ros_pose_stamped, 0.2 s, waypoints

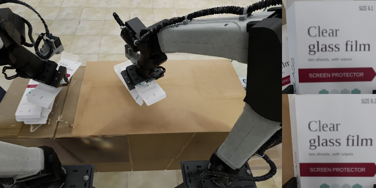R 299 -13 87, 24 15 -96, 47 -88 -2, 84. L 287 275 123, 31 -13 -94, -35 -94 1, 86. Camera -82 4 550, 58 -3 -82, -4 -100 2
right_pose: {position: {x: 0.2991, y: -0.0128, z: 0.0869}, orientation: {x: -0.961, y: -0.236, z: -0.136, w: 0.046}}
right_gripper: {position: 0.0835}
left_pose: {position: {x: 0.2875, y: 0.2751, z: 0.1234}, orientation: {x: 0.970, y: -0.176, z: 0.166, w: 0.035}}
left_gripper: {position: 0.0864}

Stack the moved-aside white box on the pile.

right_pose: {position: {x: 0.3089, y: 0.0247, z: 0.0803}, orientation: {x: -0.972, y: -0.173, z: -0.159, w: 0.030}}
right_gripper: {position: 0.0781}
left_pose: {position: {x: 0.2806, y: 0.3022, z: 0.1302}, orientation: {x: 0.979, y: -0.105, z: 0.172, w: 0.021}}
left_gripper: {position: 0.0820}
